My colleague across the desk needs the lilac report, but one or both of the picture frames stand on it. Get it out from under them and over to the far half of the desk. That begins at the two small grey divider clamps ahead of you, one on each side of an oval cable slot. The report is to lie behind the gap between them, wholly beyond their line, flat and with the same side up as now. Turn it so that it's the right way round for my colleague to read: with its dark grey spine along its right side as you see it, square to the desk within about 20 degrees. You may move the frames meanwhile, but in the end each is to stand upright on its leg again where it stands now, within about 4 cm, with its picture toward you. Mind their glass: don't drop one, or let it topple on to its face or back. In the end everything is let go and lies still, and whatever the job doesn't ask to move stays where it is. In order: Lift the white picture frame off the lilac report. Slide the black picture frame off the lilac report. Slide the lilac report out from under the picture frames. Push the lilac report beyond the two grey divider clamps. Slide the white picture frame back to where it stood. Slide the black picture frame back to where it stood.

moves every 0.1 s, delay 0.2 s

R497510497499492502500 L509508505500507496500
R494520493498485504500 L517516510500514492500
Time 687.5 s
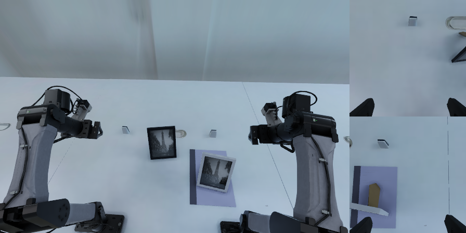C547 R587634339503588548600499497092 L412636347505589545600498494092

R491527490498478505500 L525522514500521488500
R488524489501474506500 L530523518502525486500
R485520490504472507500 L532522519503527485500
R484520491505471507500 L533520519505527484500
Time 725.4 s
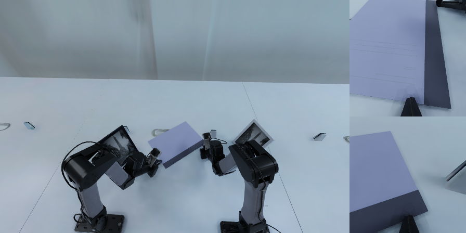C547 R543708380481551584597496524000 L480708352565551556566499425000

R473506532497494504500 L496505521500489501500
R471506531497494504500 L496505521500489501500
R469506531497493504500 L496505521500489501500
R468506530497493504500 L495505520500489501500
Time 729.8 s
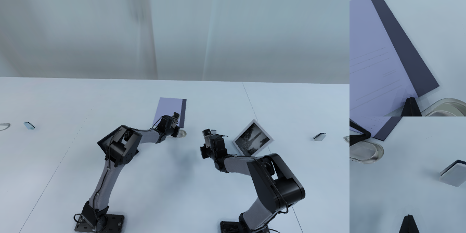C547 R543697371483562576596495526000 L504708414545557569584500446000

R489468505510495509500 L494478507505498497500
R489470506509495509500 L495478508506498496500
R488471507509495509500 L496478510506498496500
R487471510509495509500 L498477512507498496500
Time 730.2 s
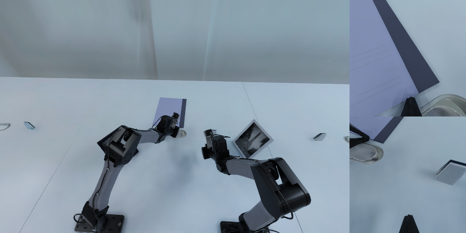C547 R544695369483561578597495525000 L503708412544558568584500446000

R486472510509495508500 L498478513507498496500
R486472511509495508500 L498478513507498496500
R486472511509495508500 L498478513507498496500
R487473510508495508500 L498479512507498496500
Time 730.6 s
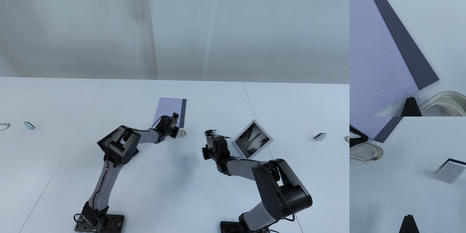C547 R544695368483560578597495525000 L502708412544559568584500446000

R488476510508496507500 L499479512507499496500
R490481510506497506500 L501480510506499496500
R492486508505498504500 L504480509506500496500
R495490506503498502500 L507480507506500496500
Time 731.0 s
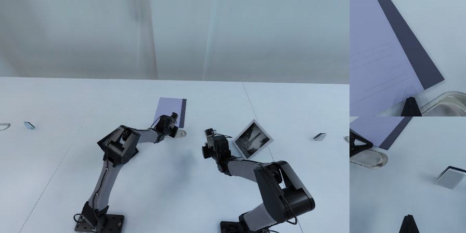C547 R543691369479557580596498527000 L500708413543559569585500447000

R498494504 L509480506506501496500
R499498502 L508480506506501496500
L508482505506501497500
L507485504505501497500
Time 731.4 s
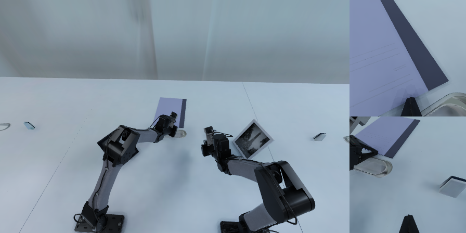C547 R541688371475553581596500529000 L500707414543558570585500448000

R501502500 L505491502503501498500
R501502500 L503496501
R501502500
R501502500
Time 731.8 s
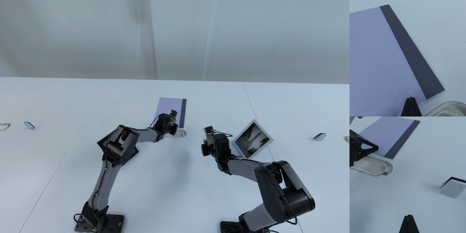C547 R541687371475553581596500529000 L501703415544553572585500448000

R501502500
R501502500
R501502499
R501503499
R509502495497500500540 L492498489498500500540
R517501491496500501540 L483494478498501499540
R523500487494500502540 L475492467497501498540
R522500482493498503540 L474489465497501497540
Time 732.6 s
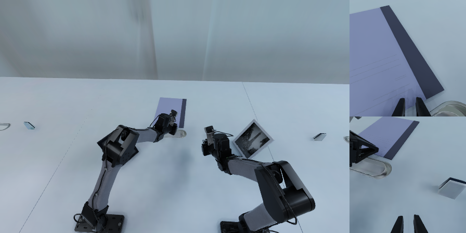C547 R542687372476553582596500528027 L500702414544554572585500448027

R520507477490497502540 L473490468498501496540
R519513474488496502525 L471492469497501496526
R518517471487495502509 L471496467497502496510
R518518470487495503500 L472496466497502496500
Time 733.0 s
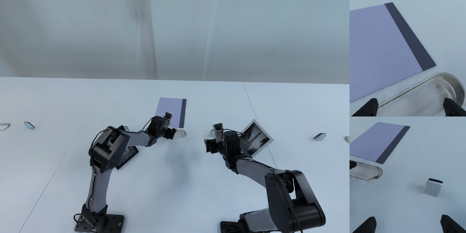C547 R551682371476552582597503526085 L492697403545554571585498448086

R517518470487495503500 L473496465497502496500
R516518469486495503500 L474495465497502496500
R515518469486495504500 L474496465496502496500
R514516470487495504500 L473497465496502496500
